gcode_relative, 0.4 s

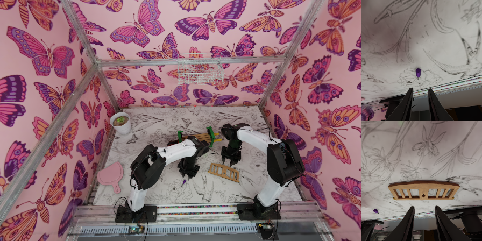R 232 -186 66, -28 11 -95, -35 -94 0, 38. L 163 49 60, -27 13 -95, -52 -85 3, 29. Camera -125 71 887, 64 0 -77, -2 -100 -2

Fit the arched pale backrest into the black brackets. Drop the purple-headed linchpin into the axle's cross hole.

T1 G91 G1 X-1.7 Y-0.3 Z-0.5 A0.0 B0.3 C0.1 S39.2
T2 G91 G1 X-0.4 Y0.3 Z0.0 A0.0 B-0.2 C-0.2 S30.5
